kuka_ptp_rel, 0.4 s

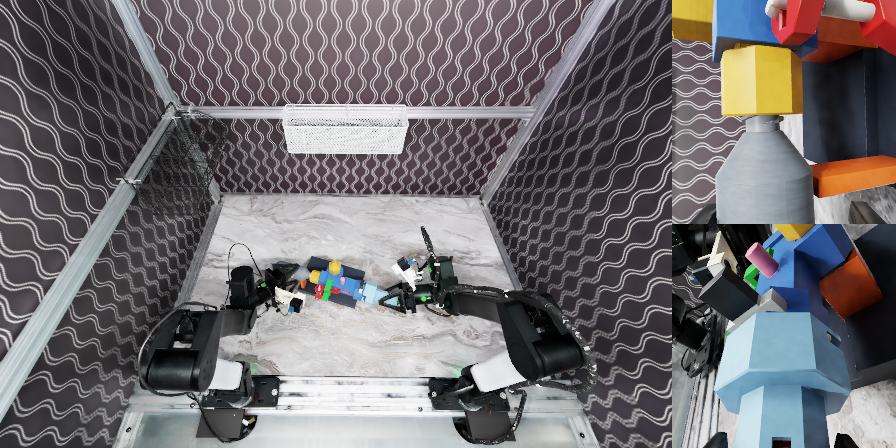R joints 13 89 30 8 -67 -6, 235 -90 102, 2 96 -30, 73 -22 -65, 50. L joints -1 83 15 43 42 96, 309 183 98, 65 -68 -34, -36 11 -93, 62. Camera -104 45 890, 62 1 -79, 1 -100 0

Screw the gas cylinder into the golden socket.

R: GRIP(51.8)
L: PTP_REL {A1 -0.97, A2 -3.65, A3 8.26, A4 -22.05, A5 -1.98, A6 1.99}
L: GRIP(63.3)
